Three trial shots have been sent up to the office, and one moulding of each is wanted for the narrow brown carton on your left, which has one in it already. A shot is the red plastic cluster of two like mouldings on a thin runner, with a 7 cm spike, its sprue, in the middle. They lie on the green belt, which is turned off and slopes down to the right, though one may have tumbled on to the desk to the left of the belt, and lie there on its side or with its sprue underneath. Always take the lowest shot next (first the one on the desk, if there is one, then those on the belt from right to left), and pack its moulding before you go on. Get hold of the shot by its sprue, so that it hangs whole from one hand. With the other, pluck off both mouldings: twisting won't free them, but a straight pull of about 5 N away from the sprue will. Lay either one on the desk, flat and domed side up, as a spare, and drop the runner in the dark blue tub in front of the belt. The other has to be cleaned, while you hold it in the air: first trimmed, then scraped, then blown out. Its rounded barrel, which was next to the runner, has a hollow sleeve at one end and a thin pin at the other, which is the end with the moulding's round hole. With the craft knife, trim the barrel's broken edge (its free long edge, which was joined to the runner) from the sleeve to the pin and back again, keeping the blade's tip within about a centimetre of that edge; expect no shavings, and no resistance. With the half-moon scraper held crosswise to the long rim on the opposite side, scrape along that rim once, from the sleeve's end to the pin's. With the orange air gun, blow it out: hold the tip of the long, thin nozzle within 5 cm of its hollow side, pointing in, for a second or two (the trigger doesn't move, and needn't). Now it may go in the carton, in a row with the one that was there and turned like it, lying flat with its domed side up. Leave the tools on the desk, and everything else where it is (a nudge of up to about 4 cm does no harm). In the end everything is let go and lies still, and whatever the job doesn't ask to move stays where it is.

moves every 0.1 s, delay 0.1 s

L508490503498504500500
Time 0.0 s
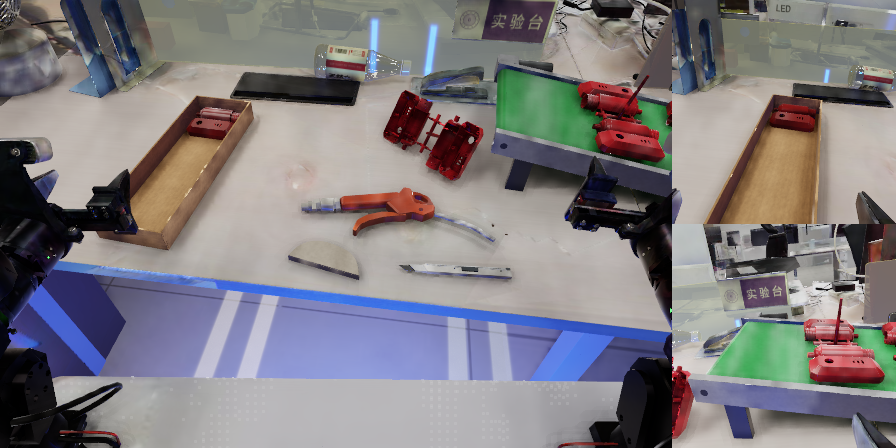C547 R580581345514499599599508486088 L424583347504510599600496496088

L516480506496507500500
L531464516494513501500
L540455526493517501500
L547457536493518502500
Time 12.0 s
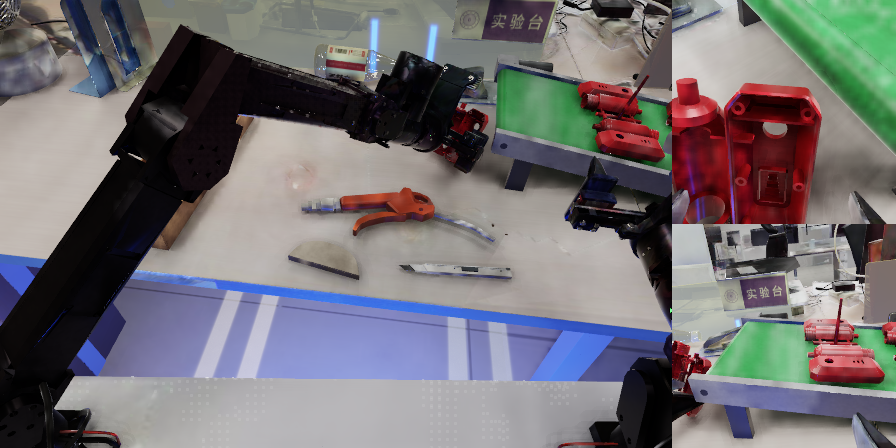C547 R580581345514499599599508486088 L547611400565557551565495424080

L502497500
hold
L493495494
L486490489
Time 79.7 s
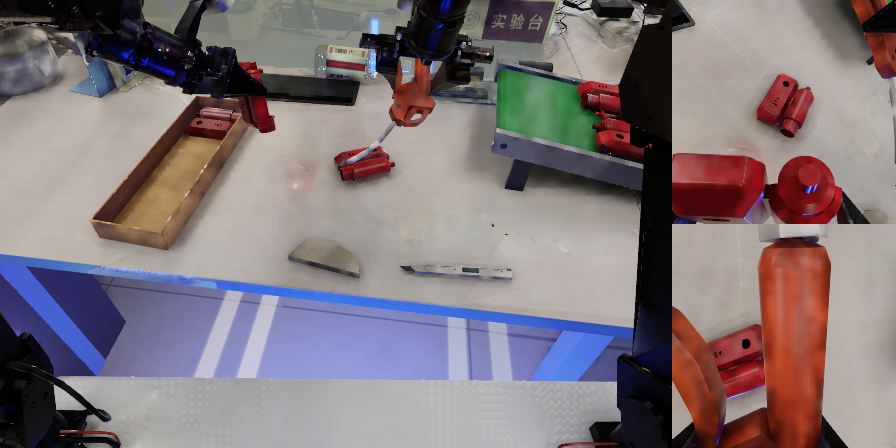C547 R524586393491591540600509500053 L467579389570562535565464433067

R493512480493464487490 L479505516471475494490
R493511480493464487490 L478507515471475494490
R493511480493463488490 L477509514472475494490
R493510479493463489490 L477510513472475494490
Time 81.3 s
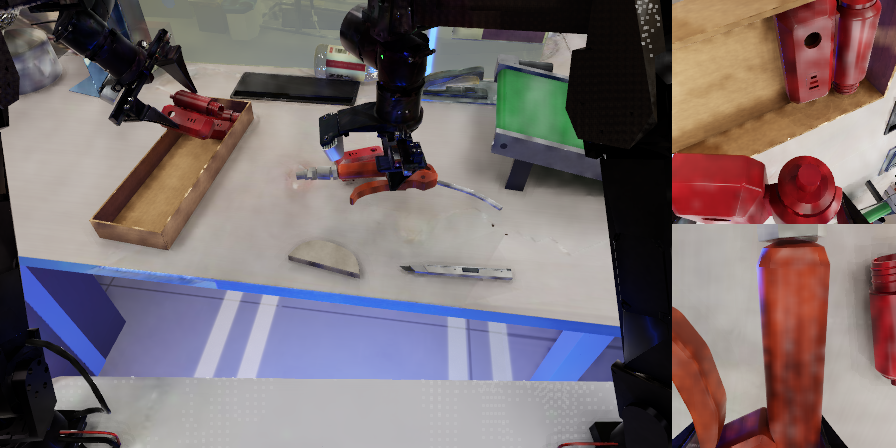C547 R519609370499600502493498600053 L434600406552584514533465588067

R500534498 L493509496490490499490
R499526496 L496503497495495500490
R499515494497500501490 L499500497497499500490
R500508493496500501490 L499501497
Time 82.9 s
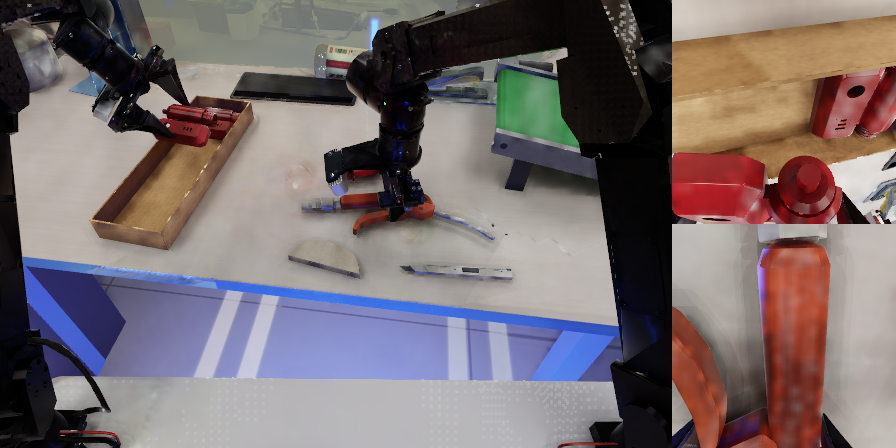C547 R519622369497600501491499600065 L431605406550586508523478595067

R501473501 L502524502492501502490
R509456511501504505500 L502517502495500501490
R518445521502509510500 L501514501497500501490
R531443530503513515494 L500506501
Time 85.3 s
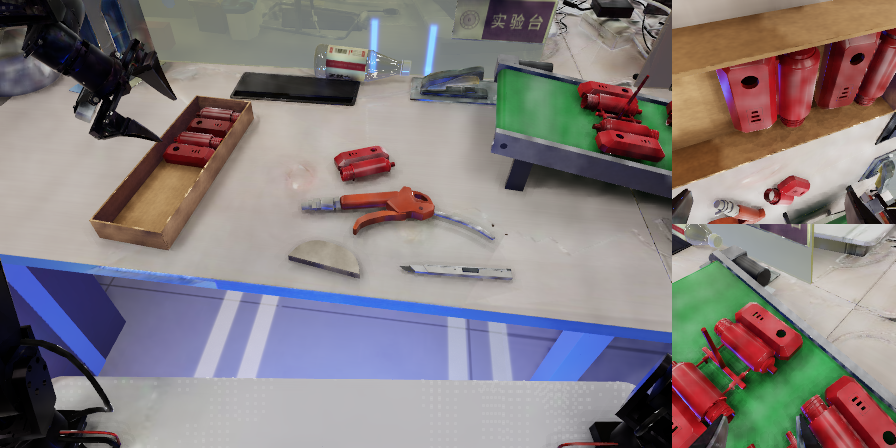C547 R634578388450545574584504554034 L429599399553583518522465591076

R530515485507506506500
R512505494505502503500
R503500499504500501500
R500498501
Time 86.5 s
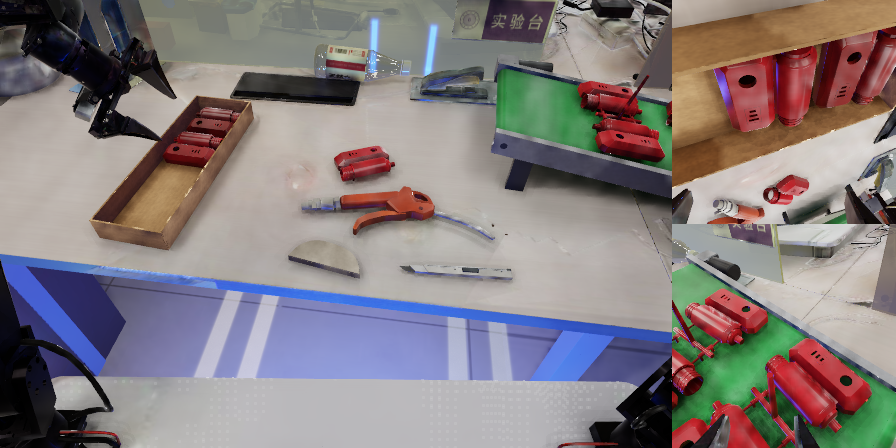C547 R647585381454533582588508546033 L429598399553582519522465591076

R489530518
R488529522497500498500
R492519520498501498500
R495510516
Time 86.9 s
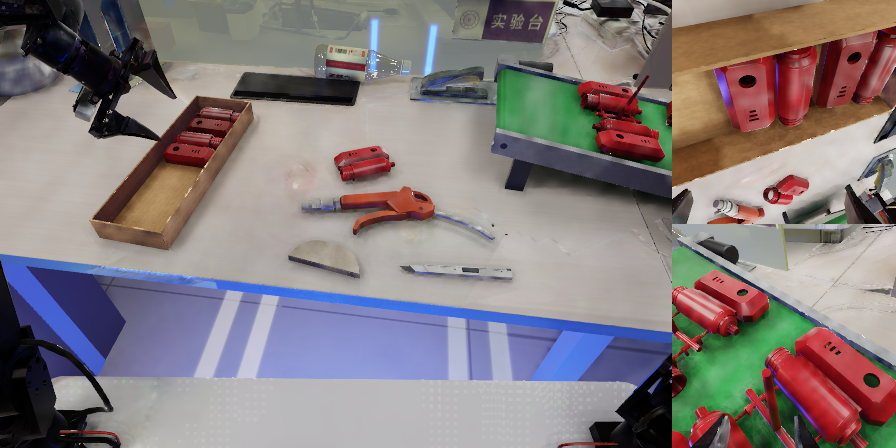C547 R641596387452534581588510547033 L429598399553582519522465591076

R500505508
R502502503
R503500501499501498468
R503500500498501498468
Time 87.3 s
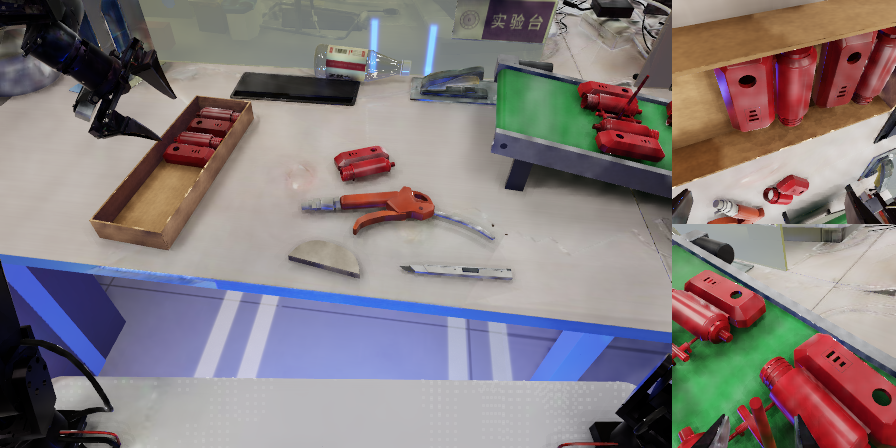C547 R640597391453534581588510547026 L429598399553582519522465591076

R503500500498501498482
R502501500
hold
hold
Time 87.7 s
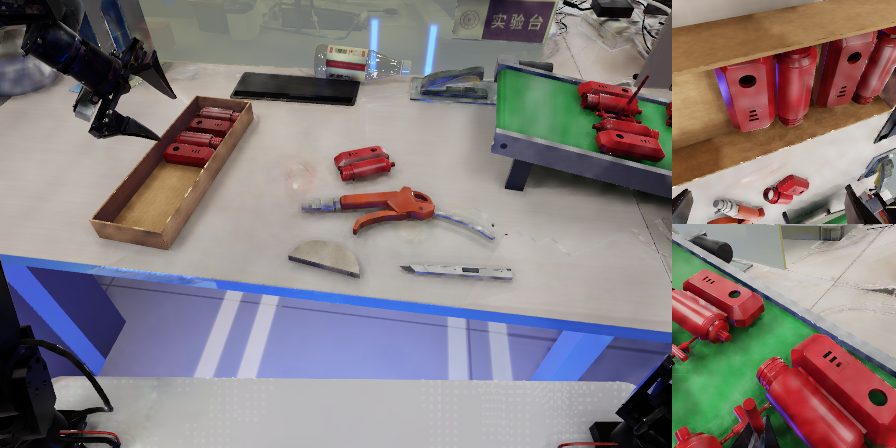C547 R640597391453535581588510547004 L429598399553582519522465591076

hold
hold
hold
hold
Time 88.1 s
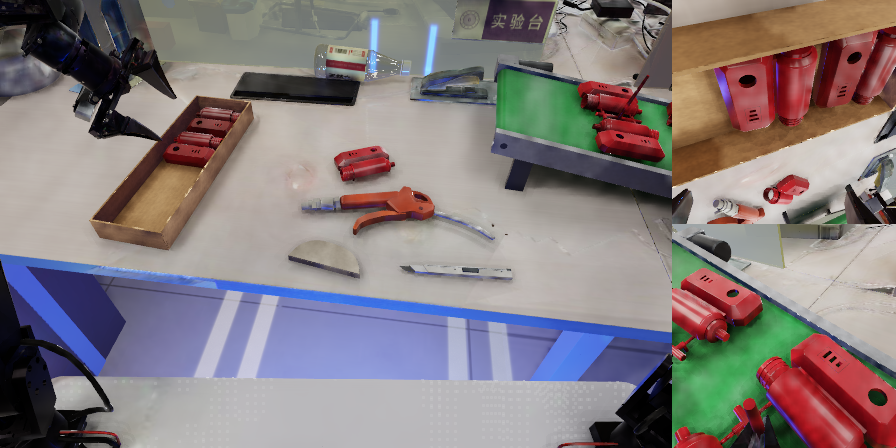C547 R641597391454536581588509546004 L429598399553582519522465591076

hold
R500487498
R499474497
R491463481
R484458465503499502497
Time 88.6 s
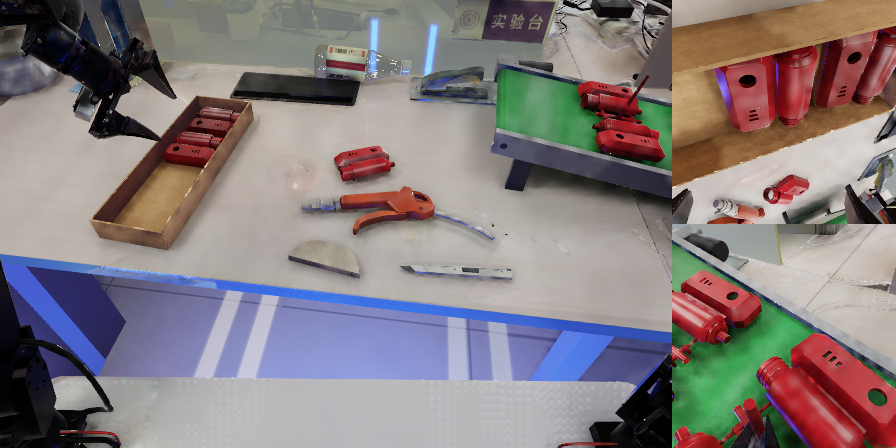C547 R641593389455539580589510545004 L429598399553582519522465591076

R474459454502498501497
R465461453502497500497
R450462466501494497497
R441464477500492494497
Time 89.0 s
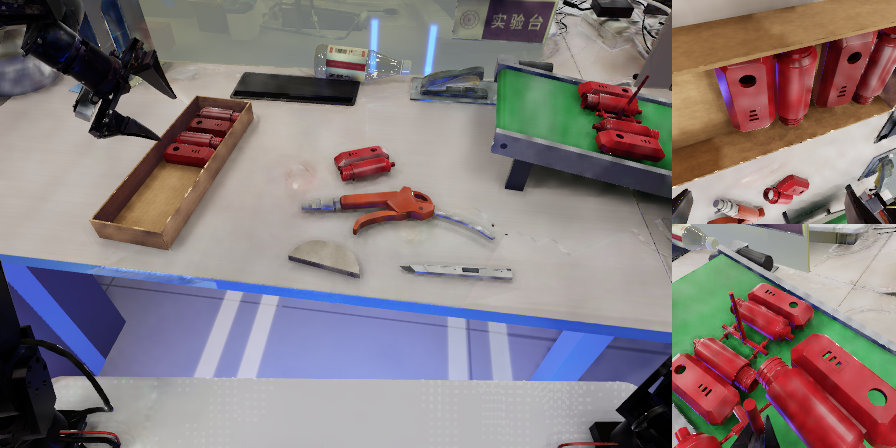C547 R631579373455542579589508546004 L429598399553582519522465591076

R433470487499491491497
R431474491499491490497
R430481491499493488497
R431486489500494488497
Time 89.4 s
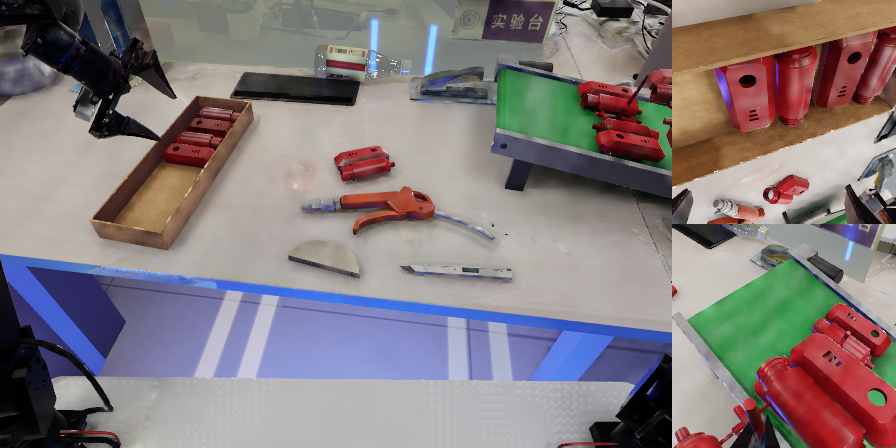C547 R605568368454551572583497556004 L429598399553582519522465591076

R431493487502495487497 L513497498499500500500
R432498487504495488497 L526493497498500500500
R432503489508496489497 L547485492496499500500
R432506492511498491497 L558479489495498500500
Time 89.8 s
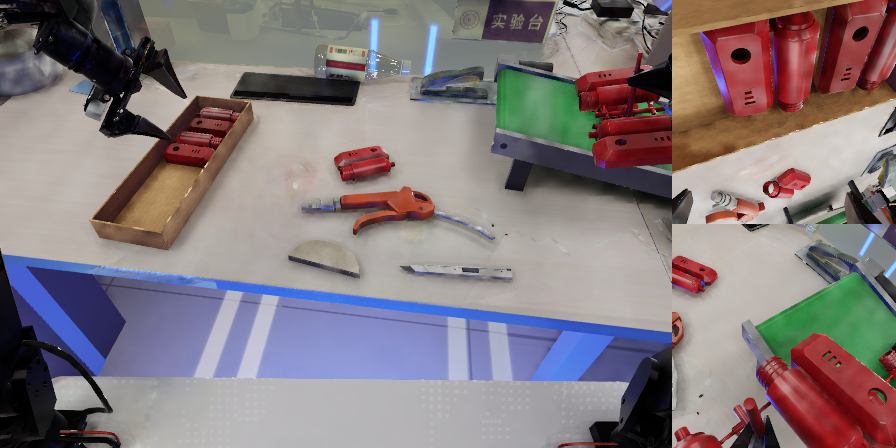C547 R577567361459559569576480562004 L436597398554582516523466591076

R432507500513499497497 L563477484495497500500
R432506507514500503497 L562478480495496500500
R430506510514500509497 L559478476495495500500
R429504509513500513497 L558478473495495500500
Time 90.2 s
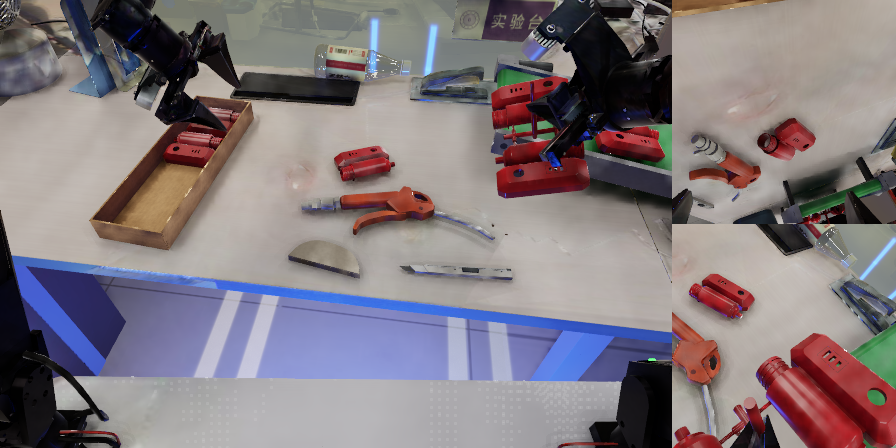C547 R550573359459553574571467563004 L461589391555583512523472593076

R429503504510499516497 L556478469495495500500
R428504499508498517497 L554478466495495499500
R429507491505497518497 L550479462495494498500
R432508485503497518497 L547479460495494498500
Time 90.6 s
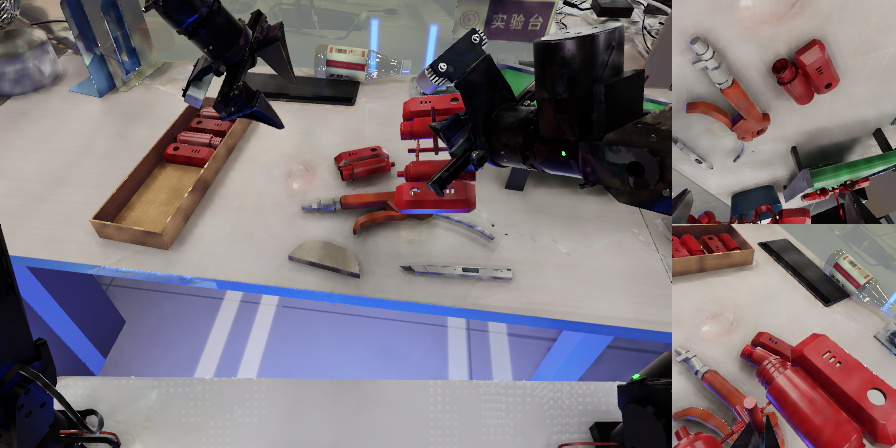C547 R523579359449540576572472563004 L483580377556583507521477595076

R447505486502498515497 L535482468496495499500
R461502488501498512497 L525487476497495499500
R480497495502500509497 L510494490499496500500
R490495498501500506497 L502497498
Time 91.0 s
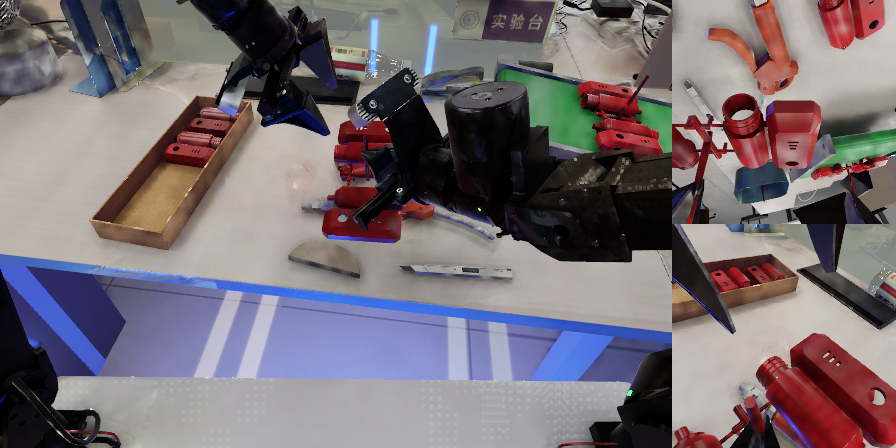C547 R505583353443533575574480565004 L496574364557582505518482597076

R496494502501500504497 L498500503
R496495501501499503497 L498500503
R495495501501498503497 L498500503
R495495500501498503497 L498500503
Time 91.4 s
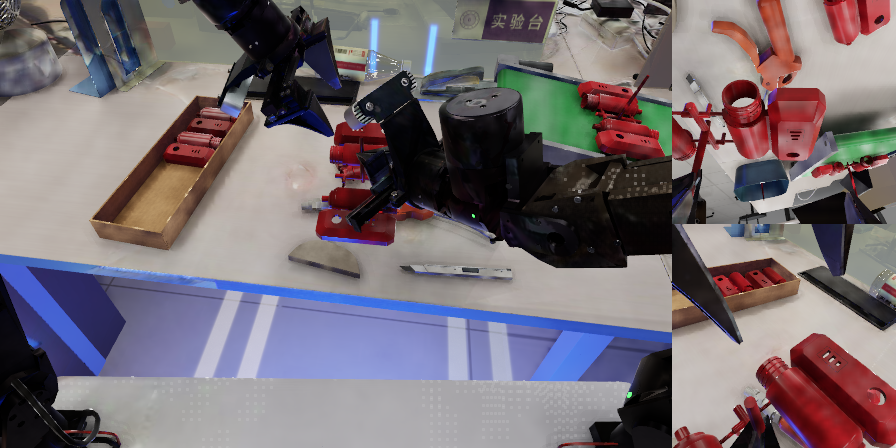C547 R504583353443531576575482564004 L497574364557582505517482597076

R496496500 L499499502
R498497500
R499498500
hold
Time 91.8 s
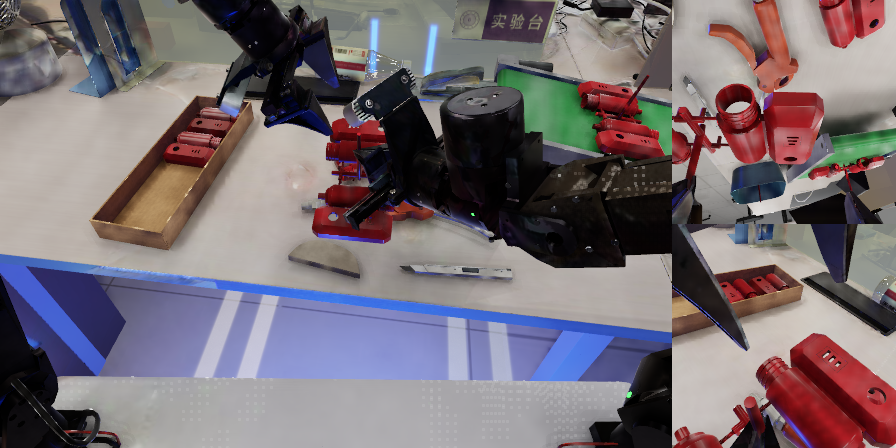C547 R503582353441530575574483565004 L496574364557582506516482597076

hold
hold
L506511503500500500506
L512522505500500500506
L516529506
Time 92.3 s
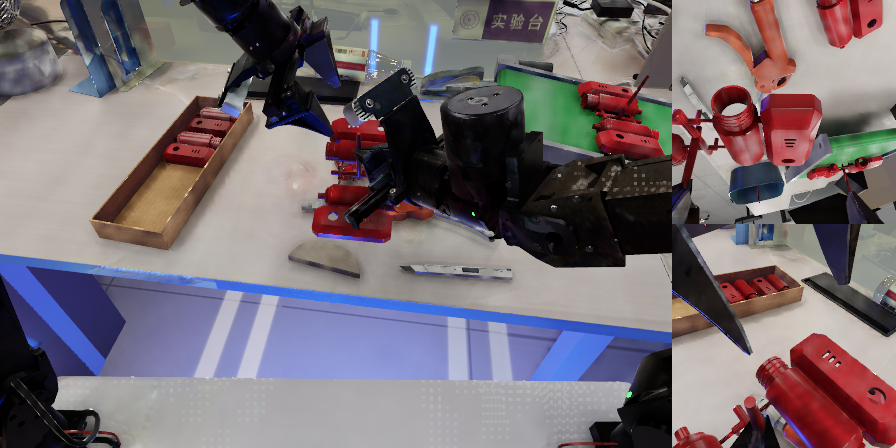C547 R503582353441530575574483565004 L497575365557582507515481597080

L517529505
L515522505
L513517504
L507510502
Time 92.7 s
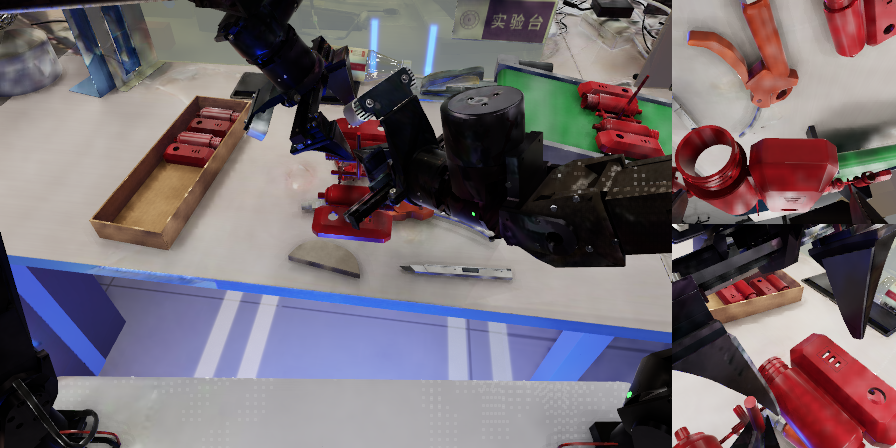C547 R503582353441530575574483565004 L503584366557582507516481597082

L503506501
L500504500
L500504500
L500504500499500500460
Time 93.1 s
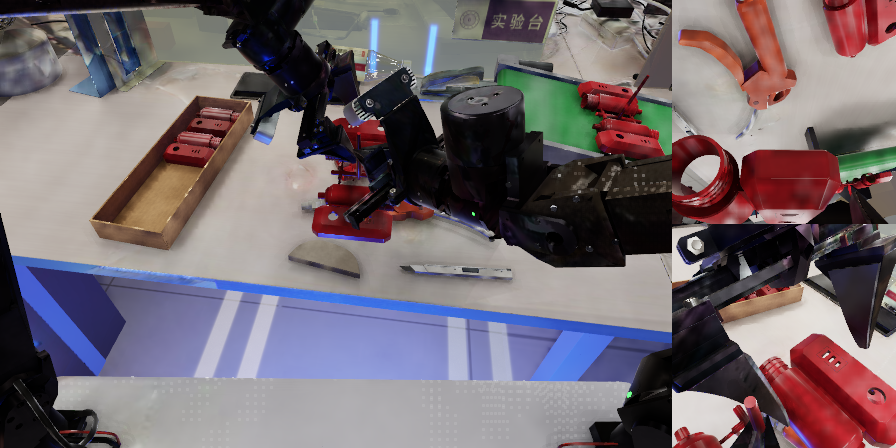C547 R503582353441529575574483565004 L504585367557582507515481597082

L500503500499500500460
L500503500499500500460
L500502501500499500460
L500501501500499500460
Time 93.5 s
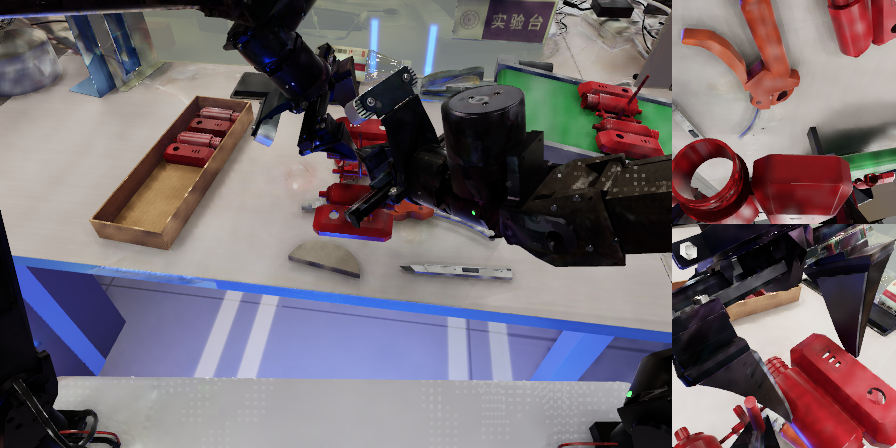C547 R504582354442530576575483564004 L504586366557582506516482597067

L500501501500500501460
R498499499
R498499499
R498499499
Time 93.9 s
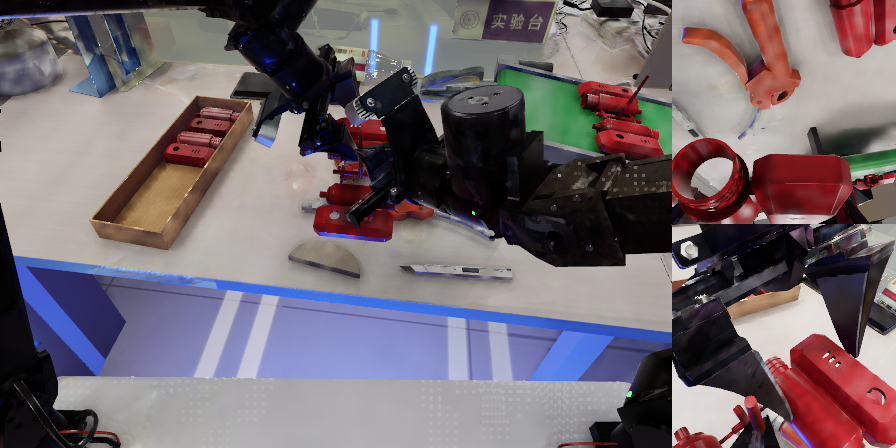C547 R504582354442530576575483564004 L505586366557582506515482597067

R498499499
R498499499
hold
hold
L501498510
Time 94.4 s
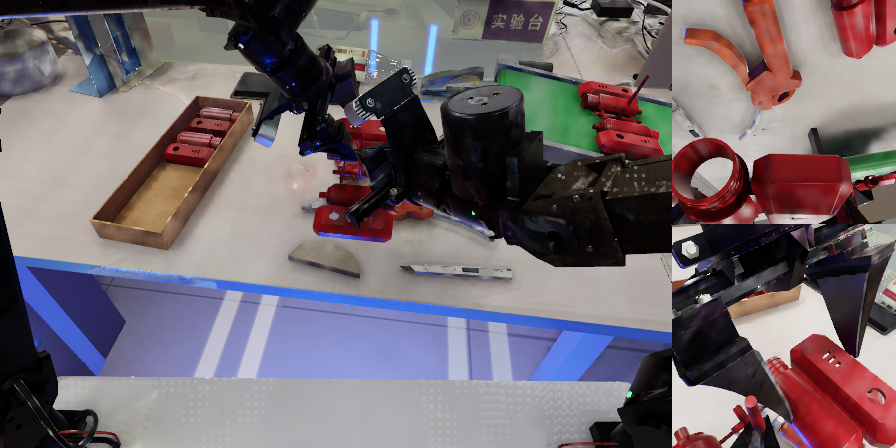C547 R504582354442530576575483564004 L504586366557582505515483597067

L502495518
R498500499 L501495529501497499490
R496500497 L499496539501494499490
R504502503500503499497 L496506542495488499490
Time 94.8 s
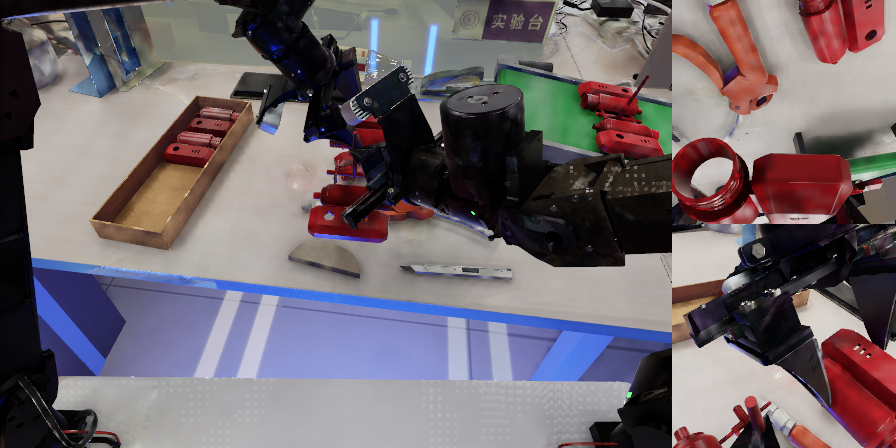C547 R502581352438528573572484567004 L505586375556583508513482597067

R508504505500505498497 L493515544489481499490
R507504504500504498497 L486525549486475498490
R504504502 L482527552486472497490
R503504501 L478530550486471497490
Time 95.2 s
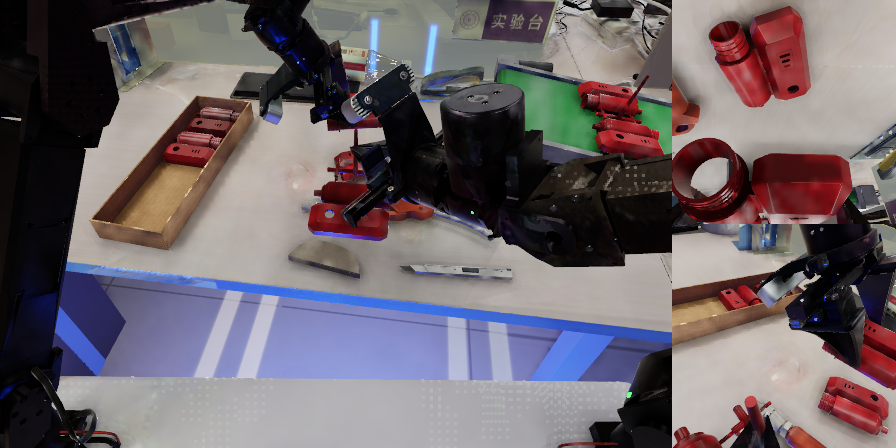C547 R503581353440528575574483565004 L502593394553584514488491599067

R502503500 L476532547486471497490
R501503500 L478532536488476497490
R501502500 L481532527490480496490
L491527513494489497490
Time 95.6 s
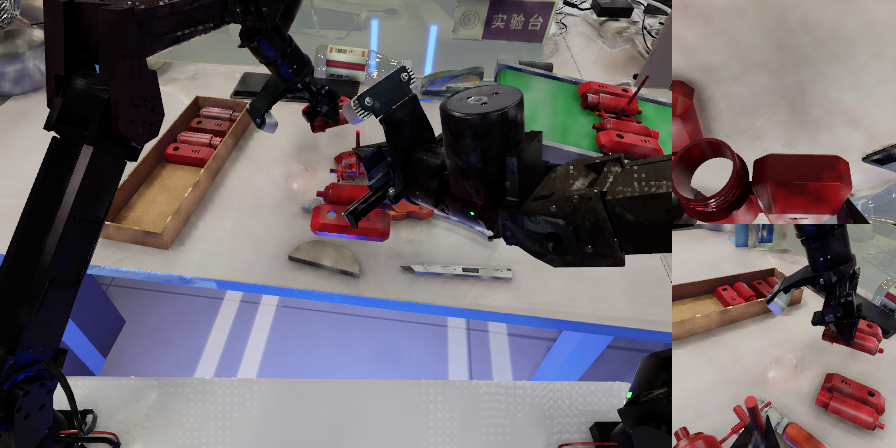C547 R503582353441529575574483565004 L493607413547586520455504589067

L500523505497495497490
L505516500499499497490
L505514499499500497490
L505506498499501497490
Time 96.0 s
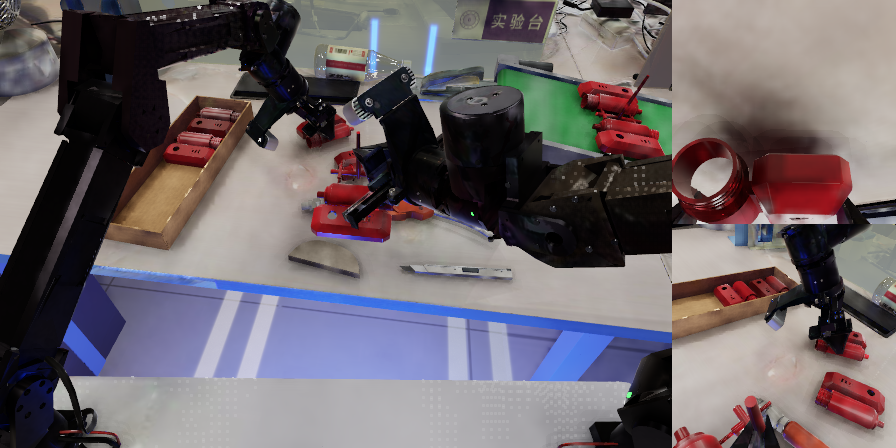C547 R503582353441529575574483565004 L491616416546586521448507585067

L504501498
L503500496
L503500495
L502500495
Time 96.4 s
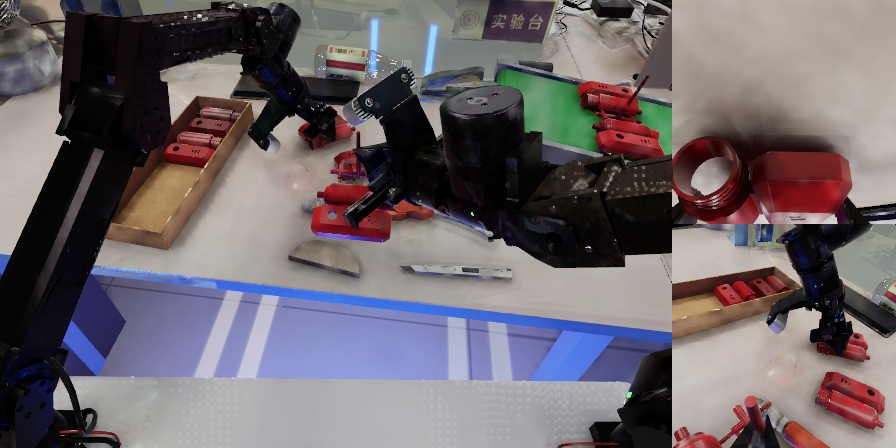C547 R503582353441529575574483565004 L492617416547585522448507585067

L502500495
L502500495
L502500496
L501500498
hold
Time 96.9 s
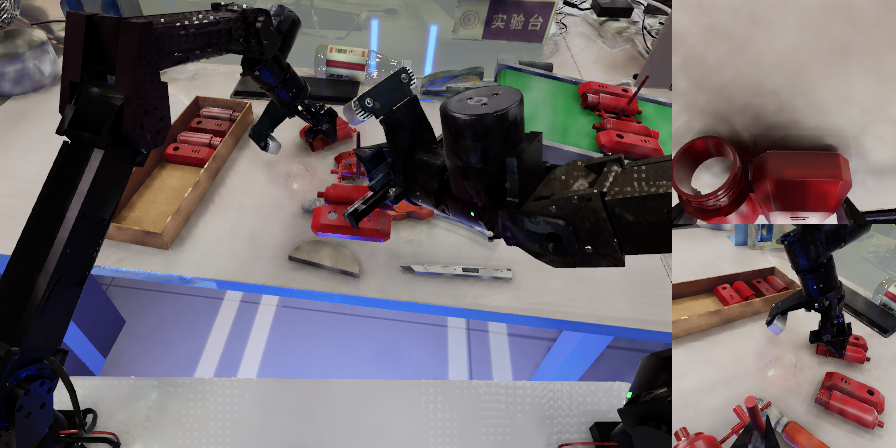C547 R503582353441529575574483565004 L492617415548585520449509585067

hold
hold
hold
L499499500500500500514
L500499500500500500513
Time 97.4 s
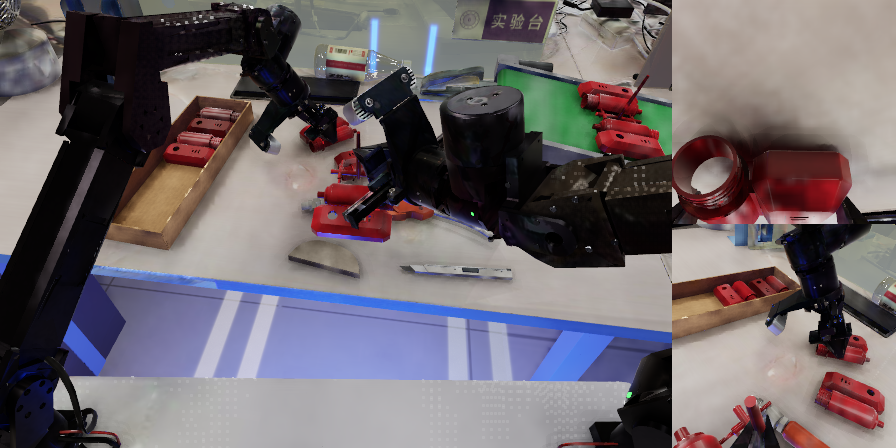C547 R503582353441529575574483565004 L492617415549585519449510585067

L500499500501500500512
L500498502
L501497503
L501494503
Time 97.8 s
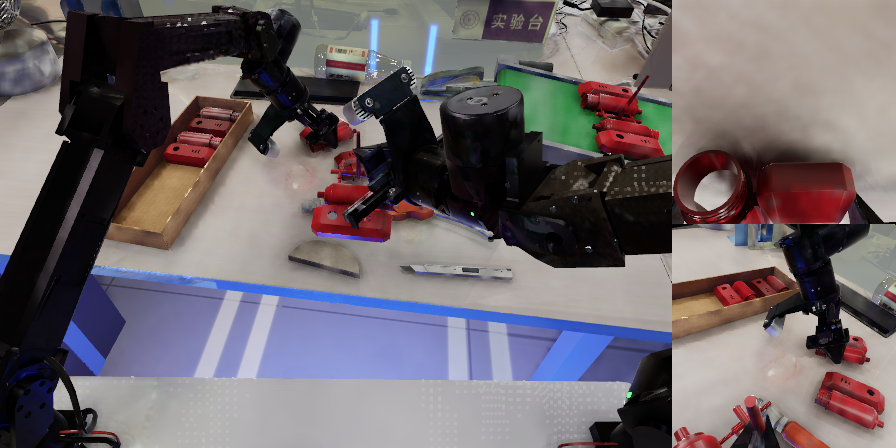C547 R503582353441529575574483565004 L492619414548586518449511585079

L501496502
L496486499
L492477495
L489461487501501501500
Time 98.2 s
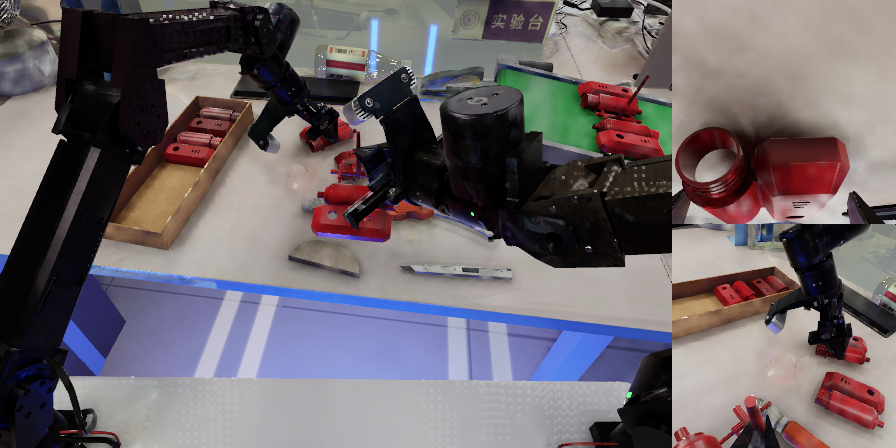C547 R503582353441529575574483565004 L492615415549585520449509585079

L488452481502503501500
L491448470504506501500
L494449462505508501500
L497453454506509501500
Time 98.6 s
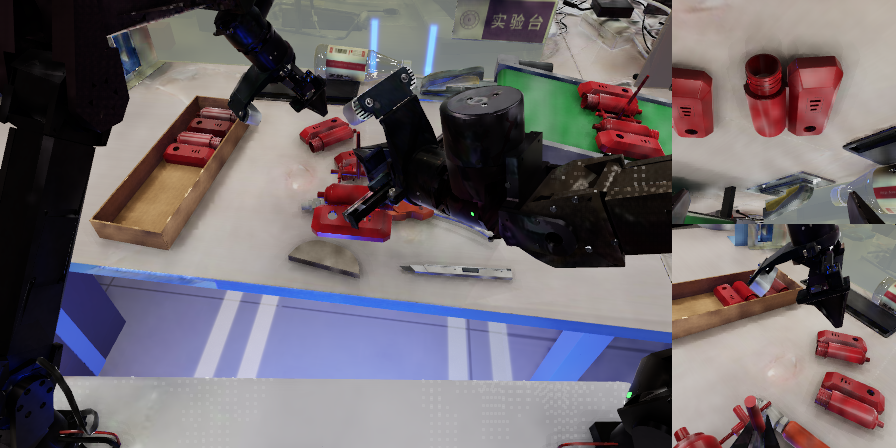C547 R503582353441529575574483565004 L488596407549584523452505588079

L501457449506511501500
L502466444506513501500
L502472441506514501500
L505482437506516501500
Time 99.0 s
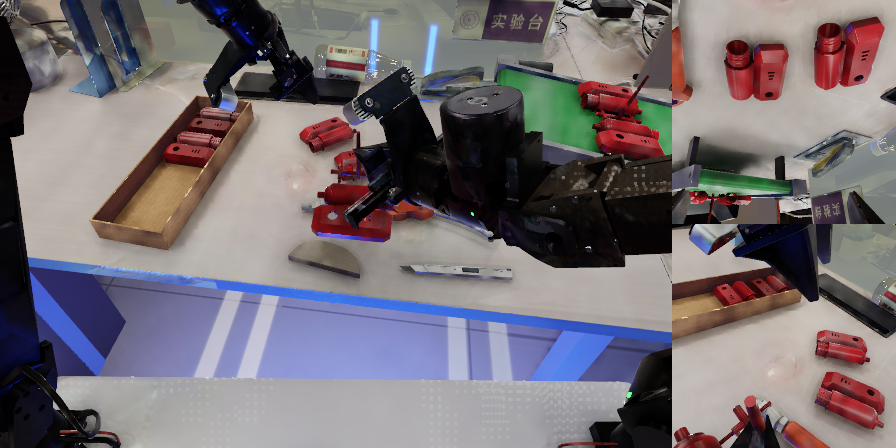C547 R503582353441529575574483565004 L487579387552582523465497594079

L507488435506517501500
L509499434506519502500
L510505434506521502500
L511513437505521502500
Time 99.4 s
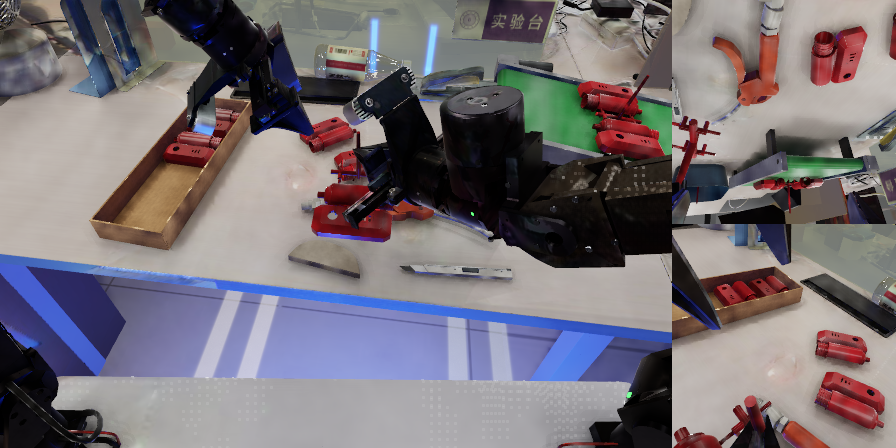C547 R503582353441529575574483565004 L488574361555582517487489598079

L511518440505521502500
L509518456504517502500
L506514470503513501500
L503509488502506501500
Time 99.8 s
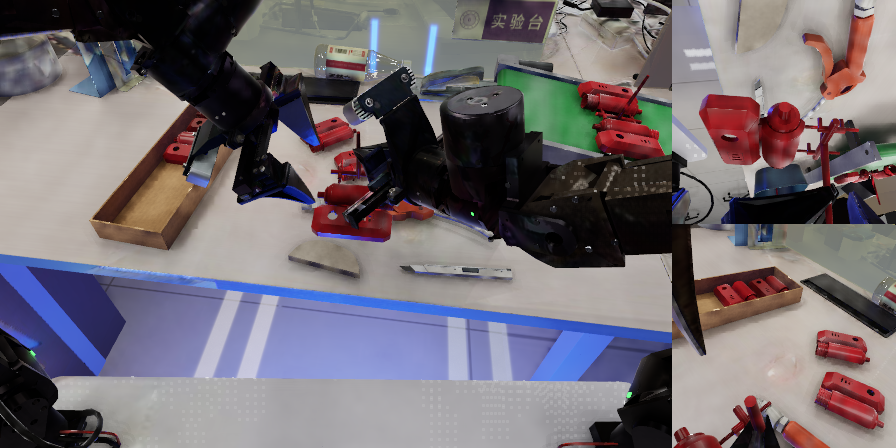C547 R503582353441529575574483565004 L491579340557582507511484598079

L502505496
L501503501
L500503501
L500503501
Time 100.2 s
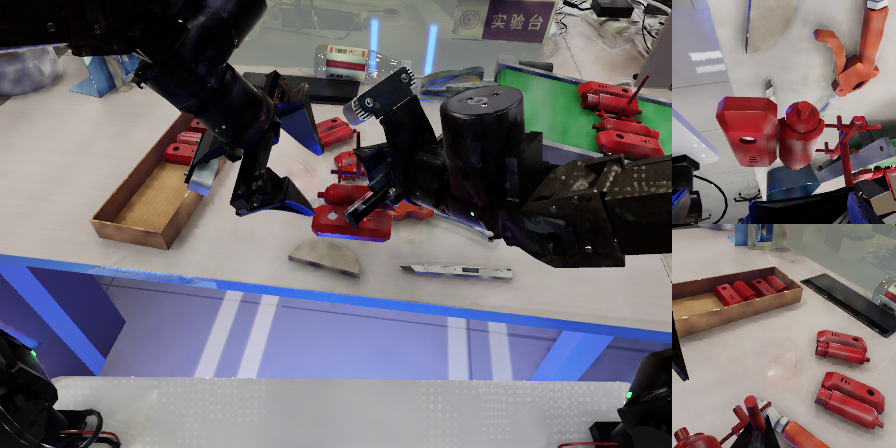C547 R503582353441529575574483565004 L492580338557582507514482597079

L500504501
L500503500
L500503500
hold
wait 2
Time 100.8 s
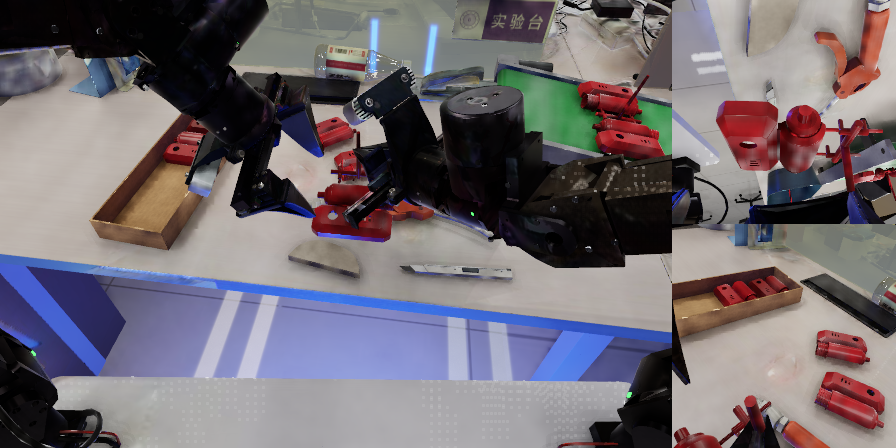C547 R503582353441529575574483565004 L491581338557582506515482597079

hold
L508509502
L515518504
L518523504
L518521504
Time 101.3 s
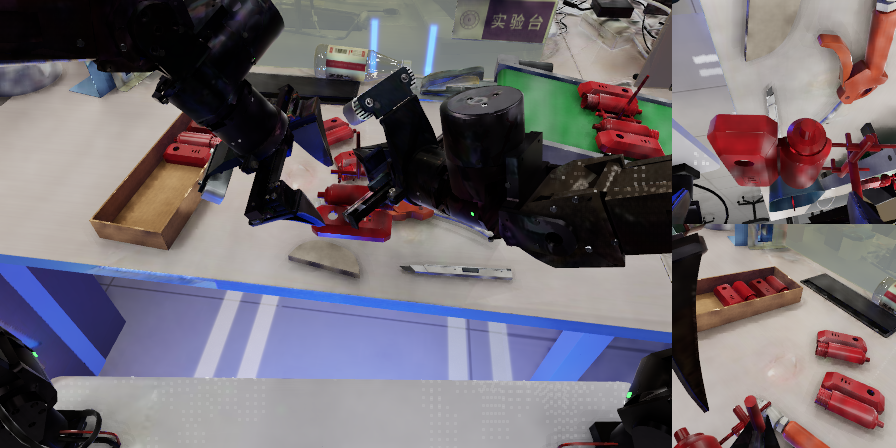C547 R503582353441529575574483565004 L495585338556583506516483597079

L515517504
L512513504
L506506503
L503502501
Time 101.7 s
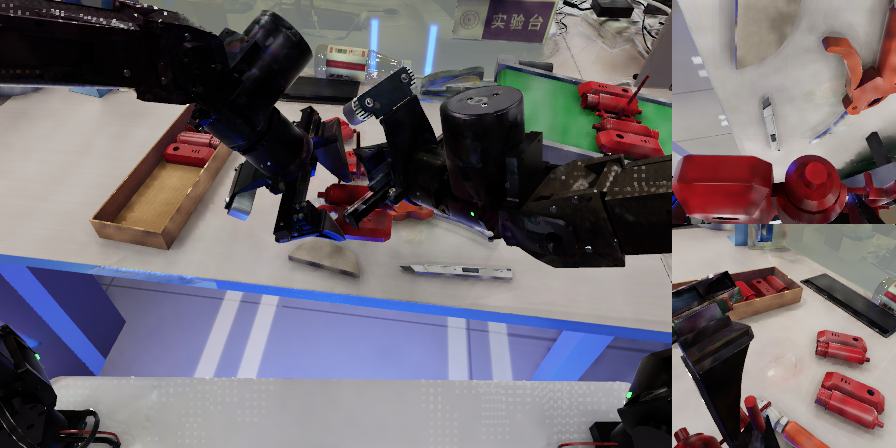C547 R503582353441529575574483565004 L500592339556583506516482597079

hold
hold
L500499500499500499460
L500499500499500499460
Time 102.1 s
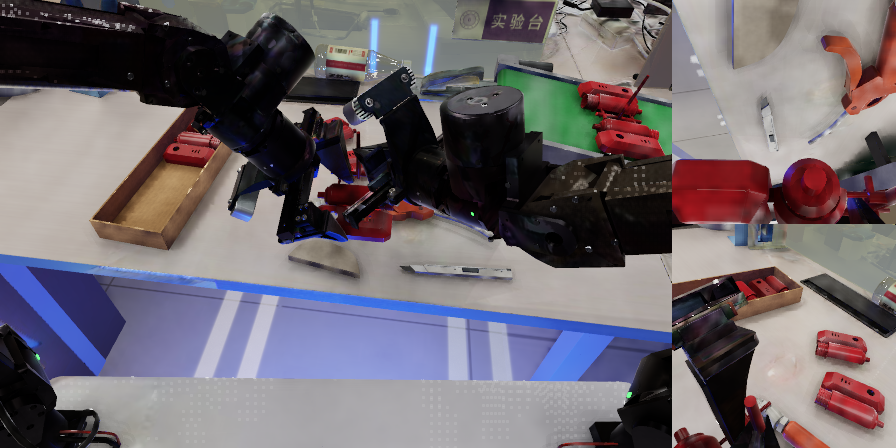C547 R503582353441529575574483565004 L500592340556582506515482597074

L500500498499500499460
L500500498499500500460
L500499499499500500460
hold
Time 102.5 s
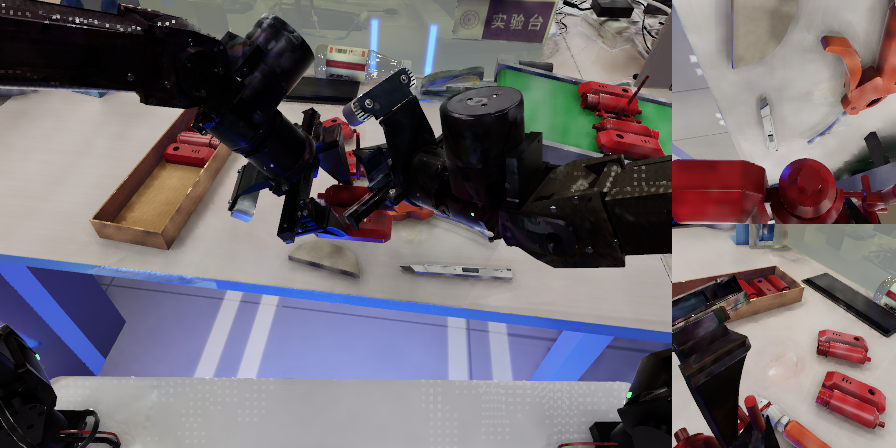C547 R503582353441529575574483565004 L500592340557582506515482597068

hold
hold
hold
L499502490
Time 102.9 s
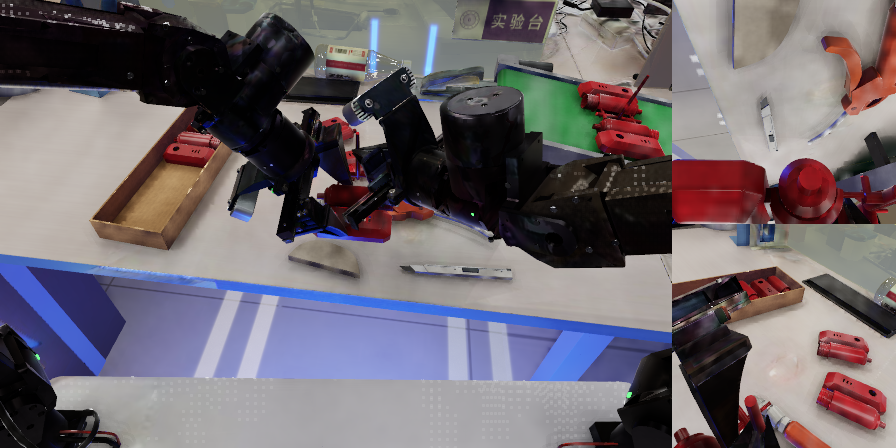C547 R503582353441529575574483565004 L500592340556582506515483597068

L498504481
R509497512501502496497 L497506475500502500490
R520494526502506492497 L498507471500505500490
R538491541501508486497 L497504486506513500490
